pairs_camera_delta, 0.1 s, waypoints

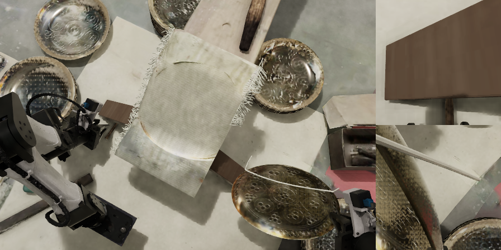R 341 212 726, -22 -32 92, 96 -22 16, 5. L -276 -1 1002, 43 -31 85, 84 48 -26, 34. Camera 1039, 0 -22 -98

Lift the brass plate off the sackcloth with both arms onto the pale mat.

R: position x=-30 y=+30 z=+26 rotation rx=-4.8 ry=-7.3 rz=+0.2 grip=-5 | L: position x=+6 y=+9 z=+4 rotation rx=-2.2 ry=+1.5 rz=-1.6 grip=+1
